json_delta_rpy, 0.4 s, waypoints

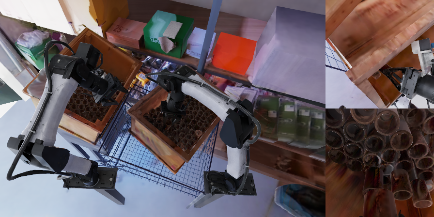R 211 -19 998, -28 20 -94, 0 -98 -21, 29. L 242 167 1131, 18 -56 -81, 47 -67 57, 55. Camera -179 0 1715, 54 1 -84, 4 -100 1

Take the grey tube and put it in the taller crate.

{"right": {"position": {"x": 8.1, "y": 16.2, "z": 113.7}, "rotation": {"roll": 22.2, "pitch": -17.3, "yaw": -4.3}, "grip": 0.00}, "left": {"position": {"x": -11.0, "y": -26.0, "z": 21.8}, "rotation": {"roll": -16.4, "pitch": 16.3, "yaw": 5.3}}}
